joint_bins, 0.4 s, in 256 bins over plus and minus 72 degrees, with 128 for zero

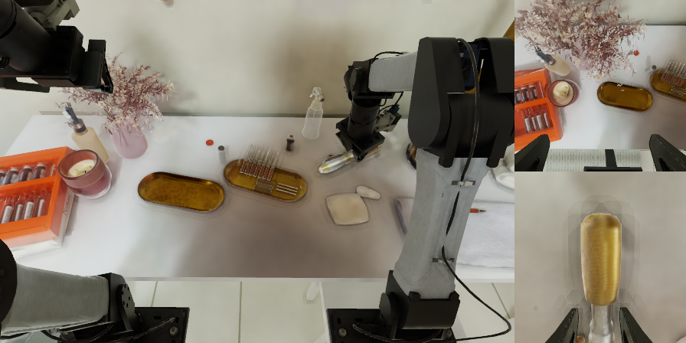R joints 1 122 86 -49 9 62, 416 -251 22, 9 -16 -98, -88 -47 -1, 39. L joints 12 76 97 -84 5 11, 271 273 320, 47 1 -88, 0 -100 -1, 92. Camera -89 7 573, 62 0 -78, 1 -100 1

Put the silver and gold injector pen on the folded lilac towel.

128 129 129 127 128 128 0 128 128 128 128 128 128 255
